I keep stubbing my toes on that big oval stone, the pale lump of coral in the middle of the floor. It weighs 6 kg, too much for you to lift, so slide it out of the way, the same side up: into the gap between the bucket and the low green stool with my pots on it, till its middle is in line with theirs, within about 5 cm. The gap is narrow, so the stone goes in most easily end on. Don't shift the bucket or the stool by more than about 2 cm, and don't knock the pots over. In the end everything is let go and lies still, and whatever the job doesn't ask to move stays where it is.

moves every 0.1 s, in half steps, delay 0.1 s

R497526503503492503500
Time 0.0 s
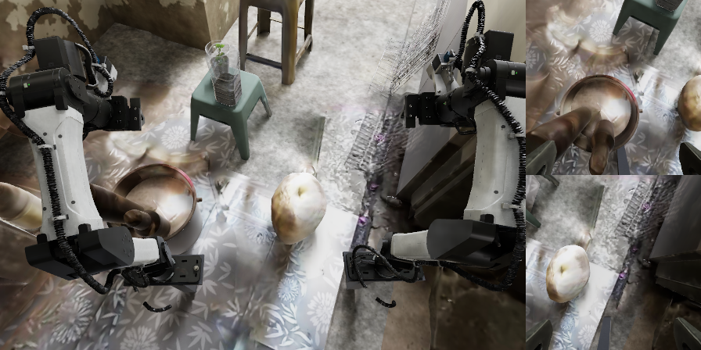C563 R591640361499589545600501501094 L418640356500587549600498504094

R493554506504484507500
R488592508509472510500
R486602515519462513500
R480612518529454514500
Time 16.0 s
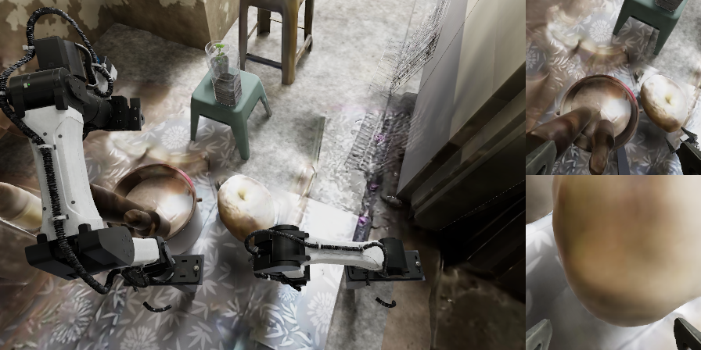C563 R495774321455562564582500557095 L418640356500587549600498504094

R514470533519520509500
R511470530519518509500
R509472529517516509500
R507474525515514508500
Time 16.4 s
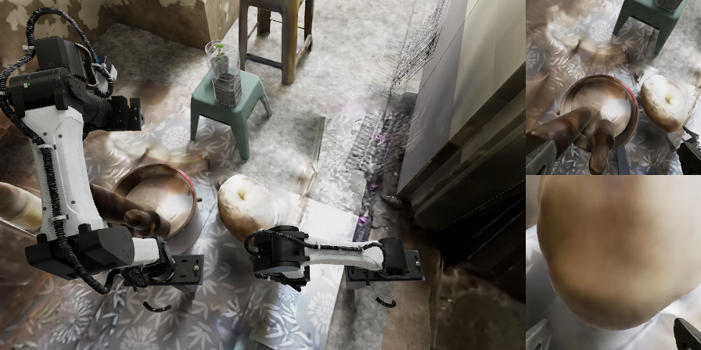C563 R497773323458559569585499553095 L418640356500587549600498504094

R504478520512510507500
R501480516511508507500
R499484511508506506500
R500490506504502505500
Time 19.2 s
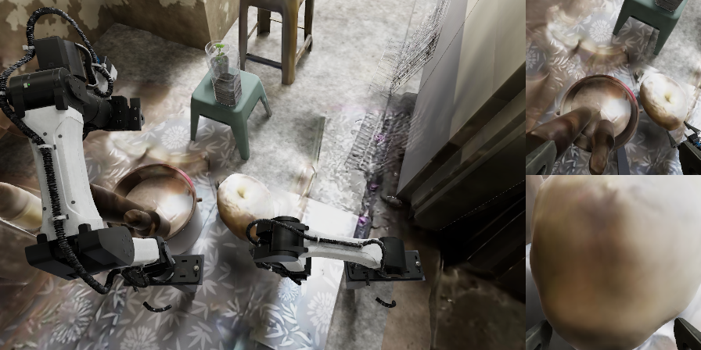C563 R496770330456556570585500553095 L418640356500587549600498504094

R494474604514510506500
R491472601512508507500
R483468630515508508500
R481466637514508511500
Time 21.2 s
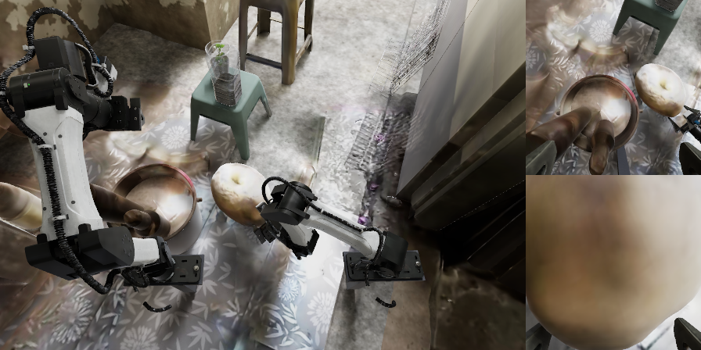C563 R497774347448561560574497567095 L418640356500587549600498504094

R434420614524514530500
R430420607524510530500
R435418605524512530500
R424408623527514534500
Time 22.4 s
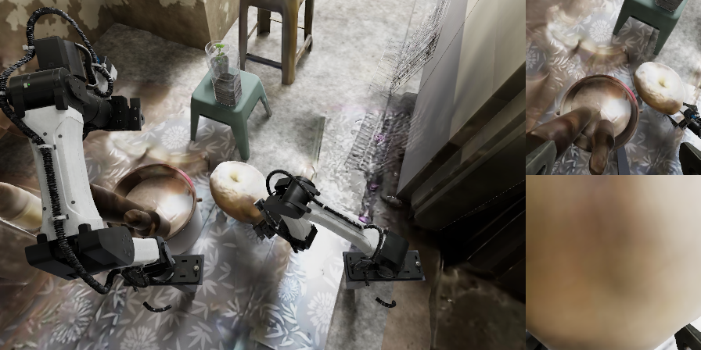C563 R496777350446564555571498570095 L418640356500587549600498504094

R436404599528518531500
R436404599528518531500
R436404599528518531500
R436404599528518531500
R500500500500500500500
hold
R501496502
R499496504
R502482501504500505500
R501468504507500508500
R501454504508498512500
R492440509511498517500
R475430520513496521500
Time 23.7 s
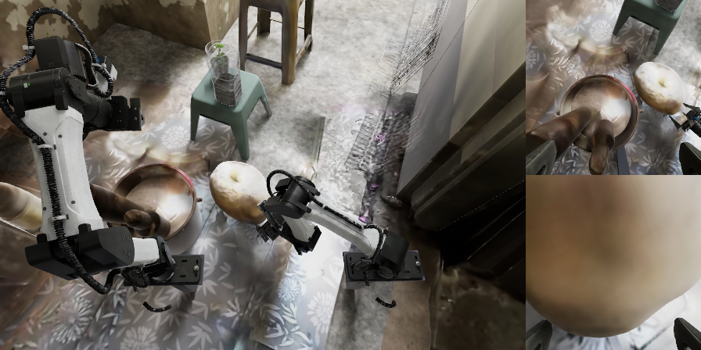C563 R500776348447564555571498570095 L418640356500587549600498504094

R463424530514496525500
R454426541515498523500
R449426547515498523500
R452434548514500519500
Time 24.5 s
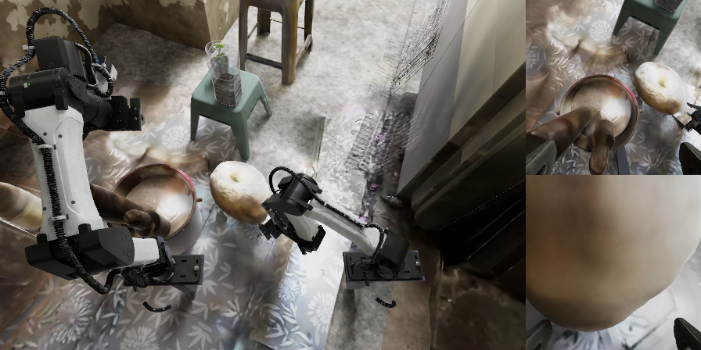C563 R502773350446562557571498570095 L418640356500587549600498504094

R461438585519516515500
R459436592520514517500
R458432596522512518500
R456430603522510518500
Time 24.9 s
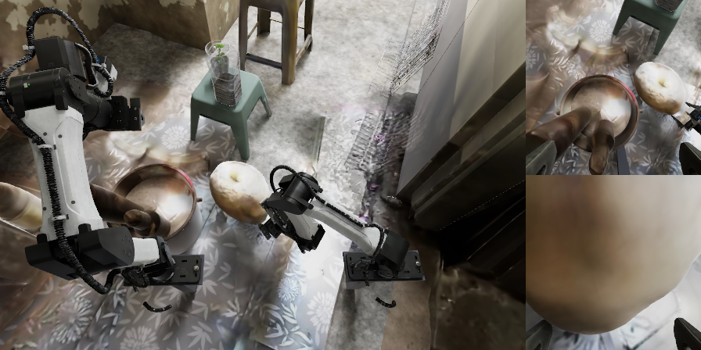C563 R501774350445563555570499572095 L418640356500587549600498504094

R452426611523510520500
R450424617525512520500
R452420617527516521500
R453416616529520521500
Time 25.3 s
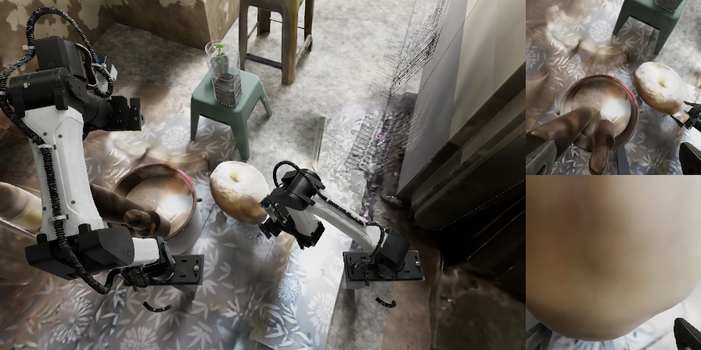C563 R500775351441565549564501576095 L418640356500587549600498504094

R454412618529524521500
R455412620530526522500
R453410621532526522500
R452408625532528522500
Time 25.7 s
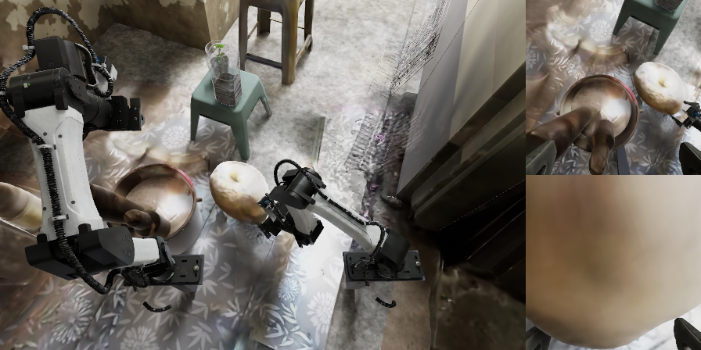C563 R499777351441566546563502578095 L418640356500587549600498504094

R452406625532528524500
R452404627532528524500
R453400629535530525500
R453400629535530525500
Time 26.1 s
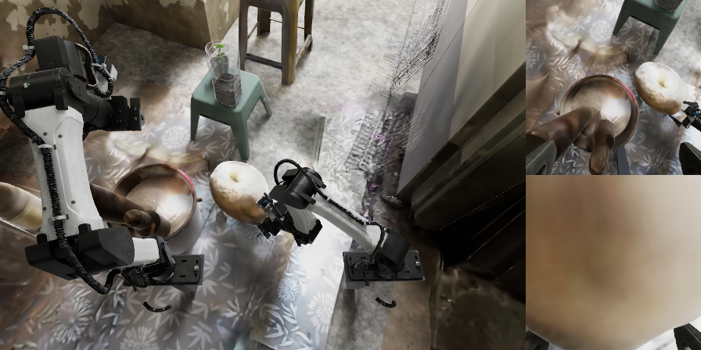C563 R498778351441567545562502579095 L418640356500587549600498504094

R452398631535530525500
R452398631535530525500
R450396634535530525500
R500500500500500500500
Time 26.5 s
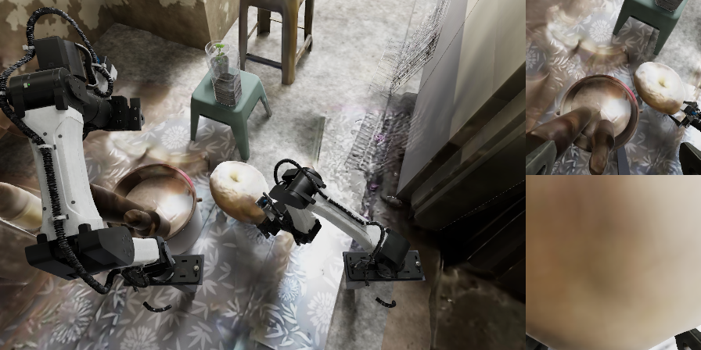C563 R498778351441568544561502579095 L418640356500587549600498504094

R500500500
R500496506
R498494509
R507480504506502505500
R516466499509500508500
R513446502512500511500
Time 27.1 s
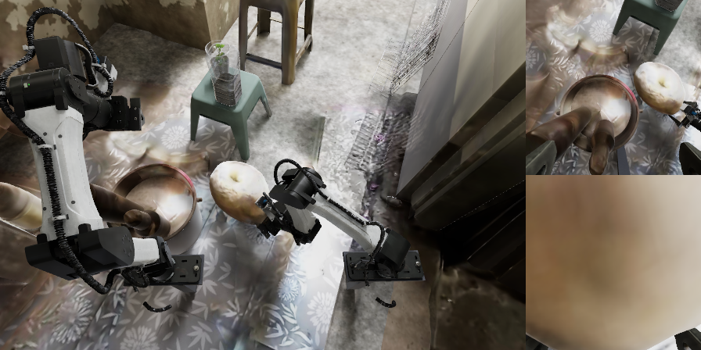C563 R499778351442568544562502579095 L418640356500587549600498504094

R496430514514498519500
R471420529517496522500
R453412539520494525500
R446412541520494525500
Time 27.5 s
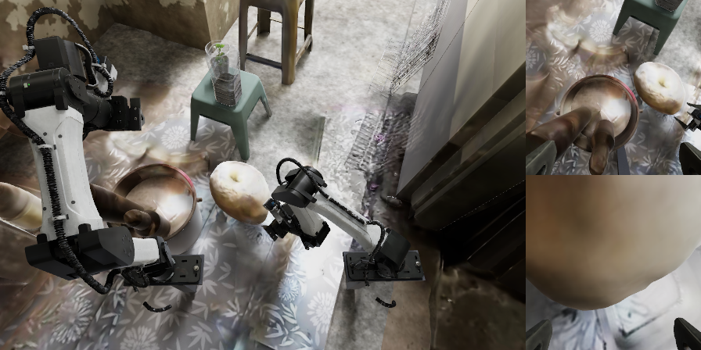C563 R505775349442567546563501578095 L418640356500587549600498504094

R443414538518492524500
R452430529514492519500
R459442523511492516500
R463452517508492514500
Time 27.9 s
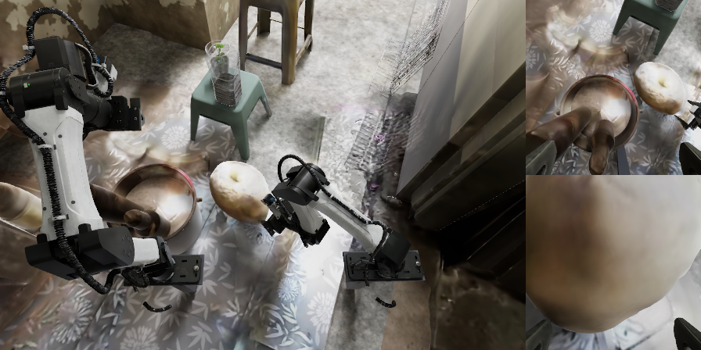C563 R502770352439562549563500578095 L418640356500587549600498504094

R465454515508492514500
R465454515508492514500
R465454515507492515500
R469458516506494513500
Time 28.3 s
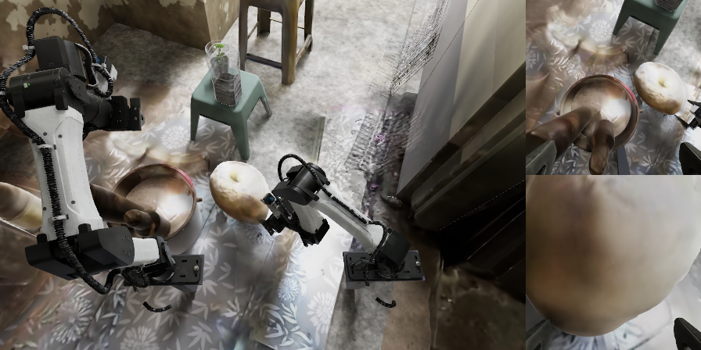C563 R501769353438561550563499578095 L418640356500587549600498504094

R476470509505496509500
R488488502501496504500
R496502495
R500506494
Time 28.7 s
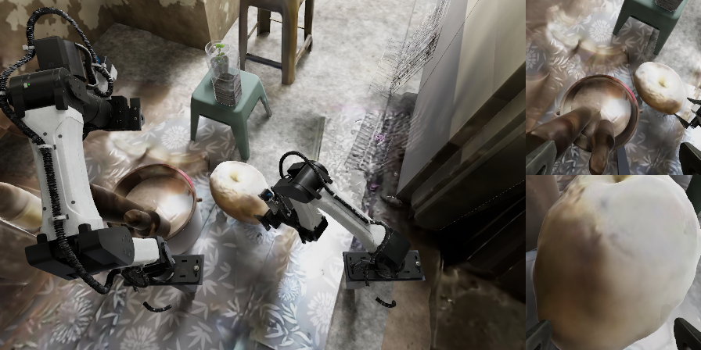C563 R498763355435556551561500579095 L418640356500587549600498504094

R501506496
R501506498
R501506498
R503506497
R503506497
R503506497
R503506497
R503506497
R503504497
R503504497
R501504498
R502504499
R502504499
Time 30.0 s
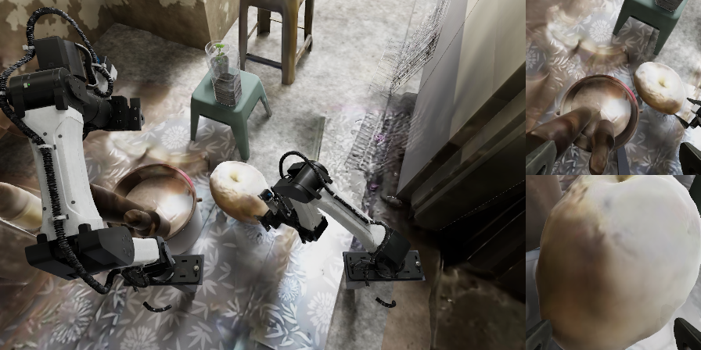C563 R497764355434556550561501579095 L418640356500587549600498504094

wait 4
R500502508502504501500
R497502518504508501500
R496502522504510501500
R494504529504512501500
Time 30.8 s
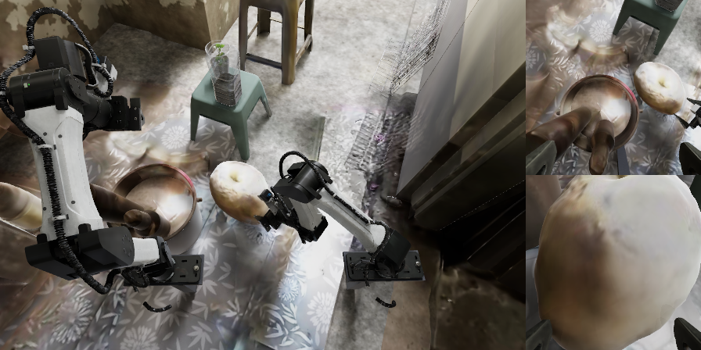C563 R497764355435557550561500579095 L418640356500587549600498504094

R495504531506512500500
R493504538506514500500
R486504544506512500500
R481504549506510500500
R475504557506506500500
R471502569508506500500
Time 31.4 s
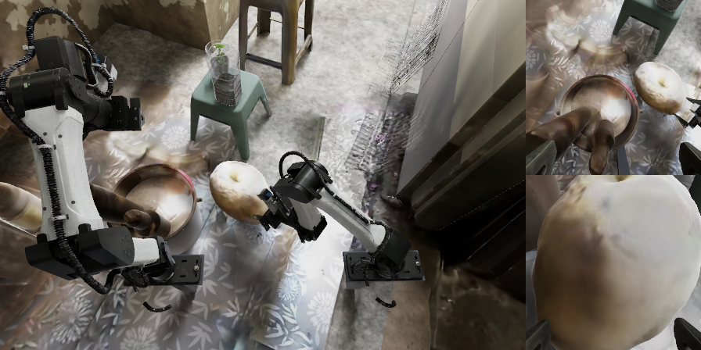C563 R497764355435557550561501579095 L418640356500587549600498504094

R466500573508504500500
R452494598511506503500
R439486604514502506500
R500500500500500500500
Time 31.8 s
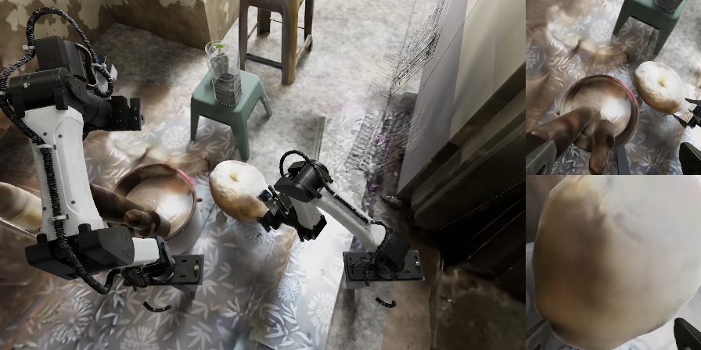C563 R497767354435561545559502581095 L418640356500587549600498504094

R500500500500500500500
R520496496504508499500
R515494500504508501500
R504490505505506503500
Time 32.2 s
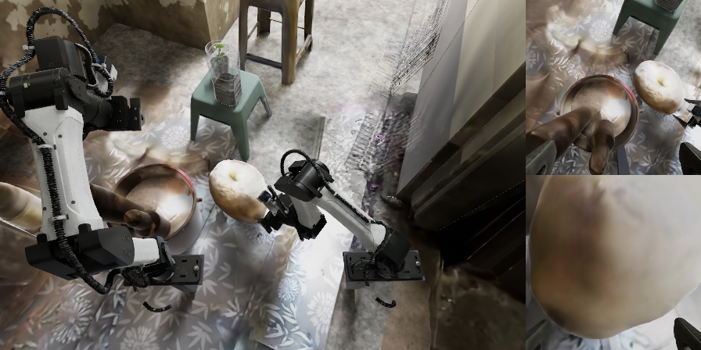C563 R499769353436564542557503582095 L418640356500587549600498504094

R495486510508504506500
R493486511508504506500
R493486511508504506500
R494482516512494511500
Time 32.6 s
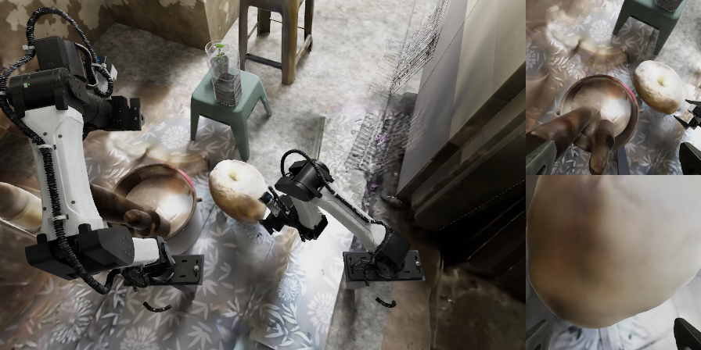C563 R500769352437565543558502581095 L418640356500587549600498504094

R494480521513484517500
R498482521514474519500
R504490522514468519500
R502494514514462519500
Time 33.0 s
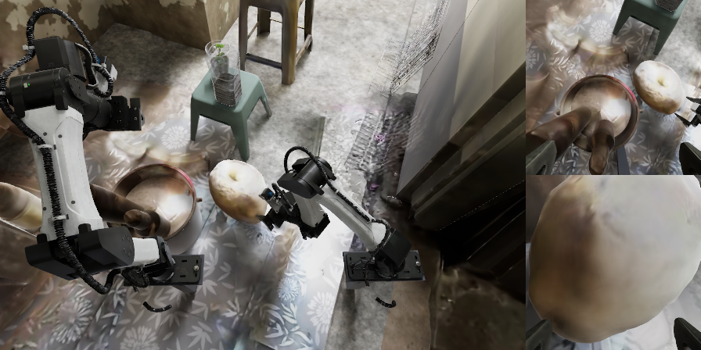C563 R499765356431558544555501584095 L418640356500587549600498504094

R496494507515458521500
R493496496511464516500
R492498488507474510500
R494502479504480505500
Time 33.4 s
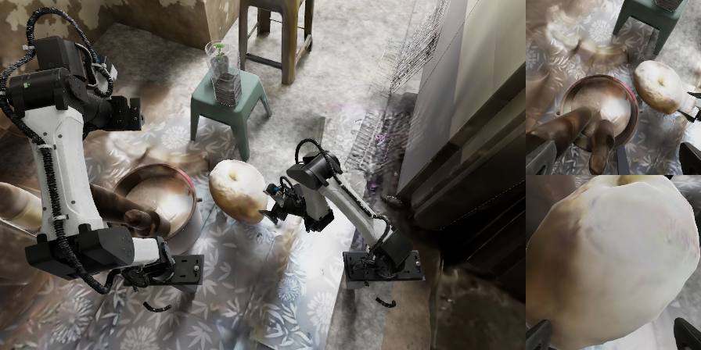C563 R500764361422549538544500590095 L418640356500587549600498504094

R496506480501486504500
R500510485501490502500
R500510487501492502500
R501510489501494502500
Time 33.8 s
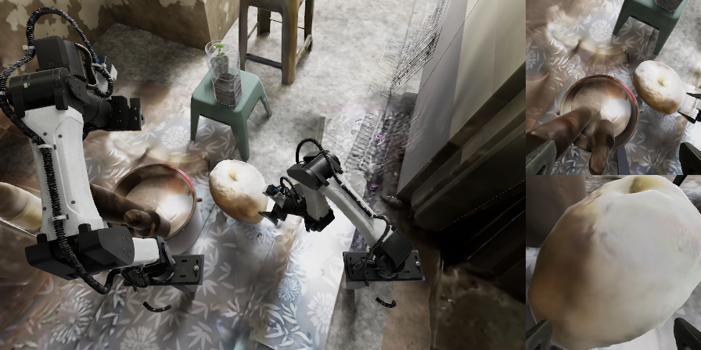C563 R499763359419548535540500592095 L418640356500587549600498504094

R501506496
hold
R498492507
R498492507
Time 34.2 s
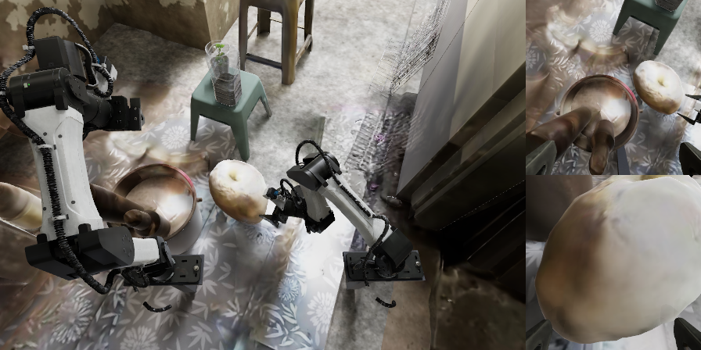C563 R499765357419549532537501593095 L418640356500587549600498504094

R500492506
R499492504
R499492504
R497492505
R497492505
R497492505
R497492505
R497492505
R497492505
R497492505
R497492505
R497492505
R497492505
R497492505
R495492512505504503500
R489490520507506502500
R485488527509508502500
R484486530509510502500
R481486529509510502500
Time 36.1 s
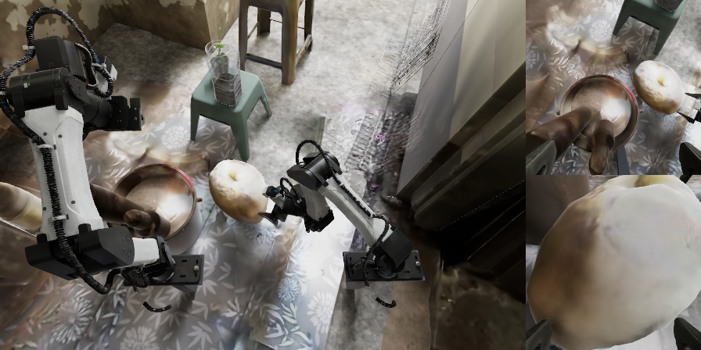C563 R498765359419547534538499592095 L418640356500587549600498504094

R480486531507510502500
R479484535509512502500
R479482540509514502500
R475478543511516501500
R475476547511516501500
R471478550511516501500
R469478555511516501500
R464480561511516503500
R459480566511516503500
R461482570511516501500
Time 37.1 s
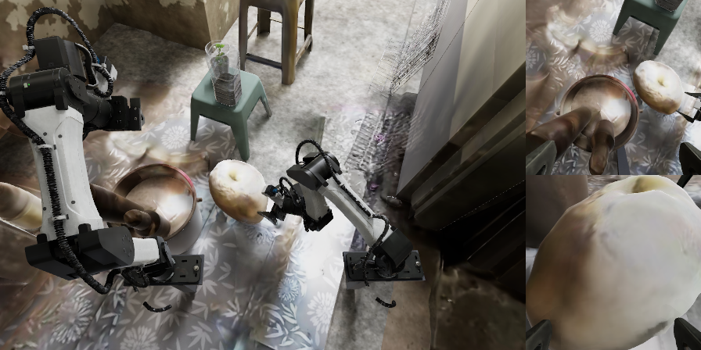C563 R497764360417545534538500593095 L418640356500587549600498504094

R467488572510520497500
R474496573509522495500
R476498574508522493500
R475500578508522491500
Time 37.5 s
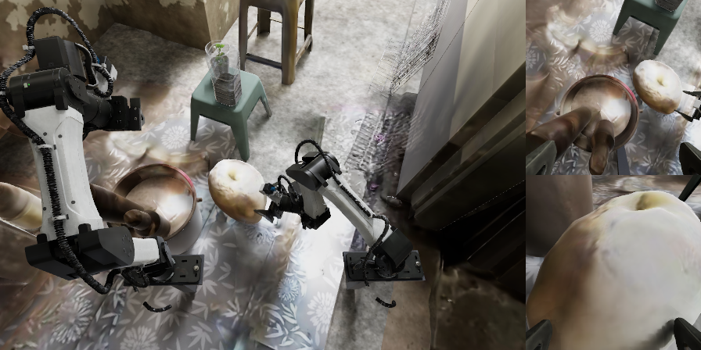C563 R494762362415541532535499594095 L418640356500587549600498504094

R483512570505522488500
R474512581505522488500
R473518577502520487500
R471522586502522485500
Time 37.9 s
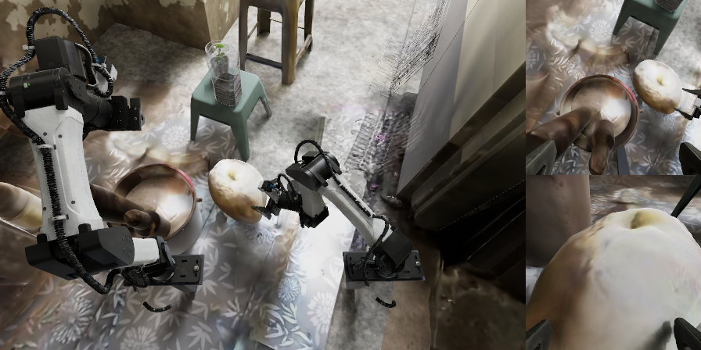C563 R492760363414538534536498593095 L418640356500587549600498504094

R466522588502520485500
R494550564492522473500
R517576543483524465500
R520588532476520463500
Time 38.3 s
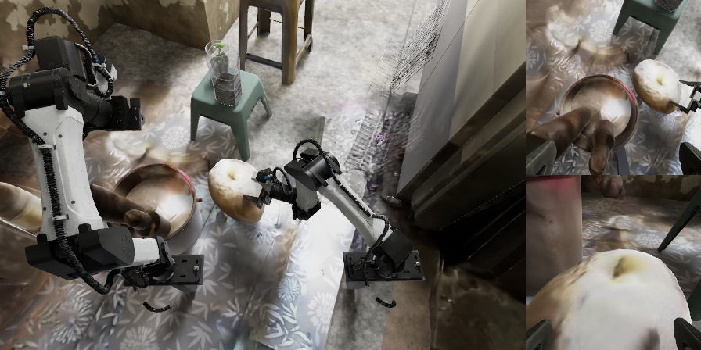C563 R484752372410524536536492593095 L418640356500587549600498504094

R518594532474518462500
R514598533471516461500
R515604529469516459500
R516610526466514458500
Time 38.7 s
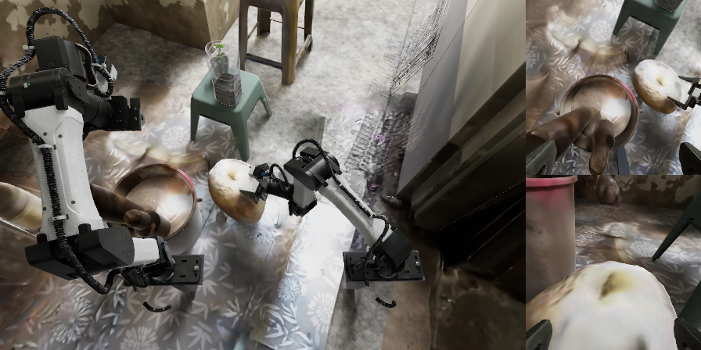C563 R480749377410520538536489593095 L418640356500587549600498504094

R516614526466514456500
R524616518466516456500
R529620514465516454500
R533624511465518454500
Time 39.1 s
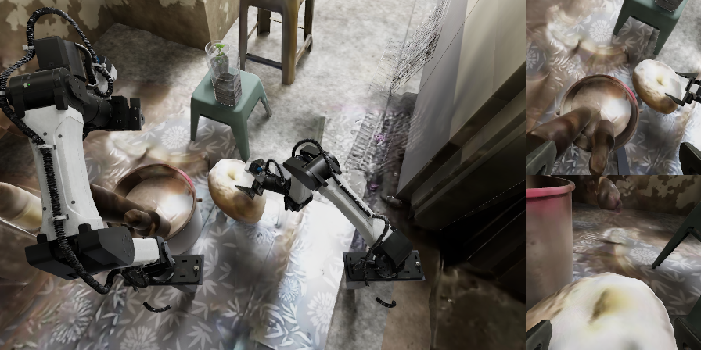C563 R477747380409518537535489593095 L418640356500587549600498504094

R531624514465518454500
R531624514465518454500
R533628511465518452500
R533628511465518452500
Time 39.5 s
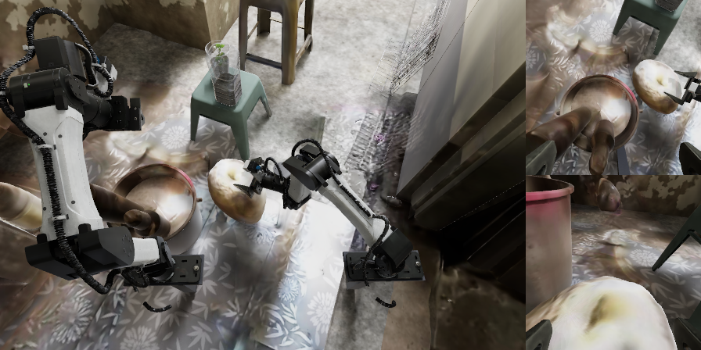C563 R475747381408518536534489593095 L418640356500587549600498504094

R533630511465520452500
R533632511465520452500
R533632511465520452500
R533634511464520450500
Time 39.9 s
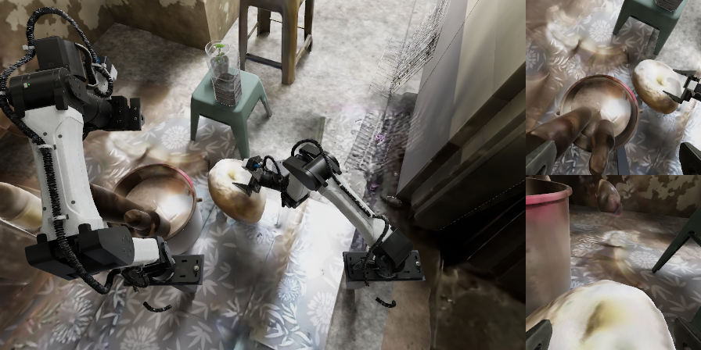C563 R474746382408517536535489593095 L418640356500587549600498504094

R533636511466518450500
R536636508466518450500
R539638505466518450500
R542640502466520450500
